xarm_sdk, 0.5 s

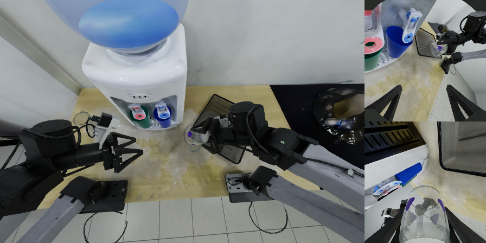R 177 -83 151, 25 73 -64, -58 -41 -70, 67. L 141 139 181, 26 -86 -44, -62 -50 60, 91. Camera 48 -3 563, 42 -5 -91, -5 -100 3
right.set_servo_cartesian([177.4, -82.7, 150.9, -132.3, 18.9, -35.2])
right.set_gripper_position(621)
left.set_servo_cartesian([141.1, 138.5, 181.1, 126.1, -41.5, -8.7])
left.set_gripper_position(841)

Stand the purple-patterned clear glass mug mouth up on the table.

right.set_servo_cartesian([151.6, -49.4, 212.0, -107.3, 12.6, -14.6])
right.set_gripper_position(417)
left.set_servo_cartesian([133.0, 80.7, 234.6, 100.6, -58.5, -0.5])
left.set_gripper_position(850)
